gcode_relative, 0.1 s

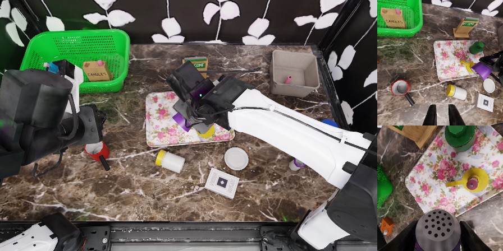R 320 -16 161, 45 17 -88, -55 -72 -42, 51. L 234 184 290, 63 -20 -75, -2 -97 24, 16. Camera -3 -2 719, 45 -1 -89, 0 -100 1

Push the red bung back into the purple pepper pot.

T1 G91 G1 X5.7 Y6.7 Z-2.4 A-3.0 B-2.5 C0.4 S39.7
T2 G91 G1 X1.8 Y10.0 Z3.6 A0.0 B0.0 C1.4 S15.9
